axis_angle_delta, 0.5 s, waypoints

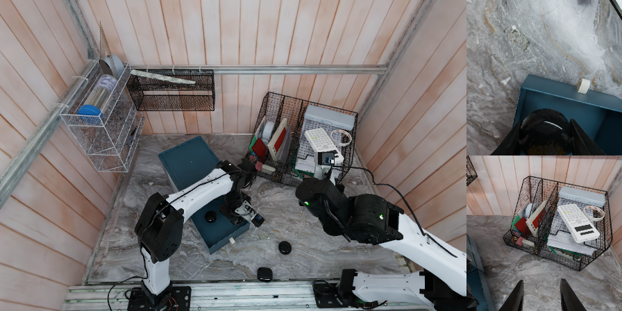R 240 -161 351, 90 -5 -43, -5 -100 2, 38. L 235 45 103, -15 -14 -98, -74 68 2, 49. Camera -111 66 888, 63 -1 -78, -2 -100 0

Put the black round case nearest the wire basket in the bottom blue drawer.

right position: 0.0 0.0 0.0; rotation: 0.86 -0.51 -0.01 0.1; gripper: 3.8
left position: -0.4 2.4 0.3; rotation: -0.86 -0.30 -0.40 1.2; gripper: 4.4
